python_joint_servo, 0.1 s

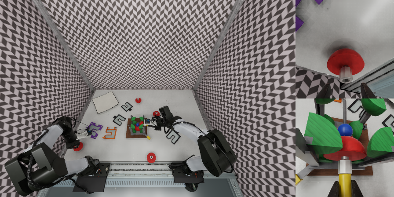R joints 27 87 45 -14 -35 -60, 271 -60 101, 16 73 -66, 97 1 25, 15. L joints 35 77 45 -58 -16 90, 139 457 74, -15 21 -97, -82 -57 0, 39. Camera -45 -55 799, 63 1 -77, 0 -100 -1
right.servo_j([0.463, 1.516, 0.792, -0.236, -0.617, -1.046])
right.gripper.move(0.015)
left.servo_j([0.612, 1.351, 0.784, -1.009, -0.277, 1.567])
left.gripper.move(0.039)

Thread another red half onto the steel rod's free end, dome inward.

right.gripper.move(0.000)
left.servo_j([0.623, 1.358, 0.756, -0.949, -0.278, 1.584])
left.gripper.move(0.040)
